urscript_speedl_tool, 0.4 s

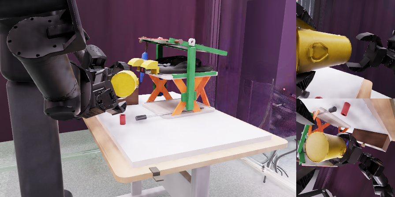R -98 178 860, 26 -2 96, -36 -93 8, 94. L -73 181 954, 64 3 -76, -11 99 -5, 92. Camera 336, 0 24 97, 100 0 0

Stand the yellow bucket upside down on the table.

speedl(in_tool([-0.002, 0.001, 0.054, 0.00, 0.02, -0.01]), a=5) # right
rq_move(0) # right
speedl(in_tool([0.000, 0.000, 0.000, 0.00, 0.00, 0.00]), a=5) # left
rq_move(115) # left
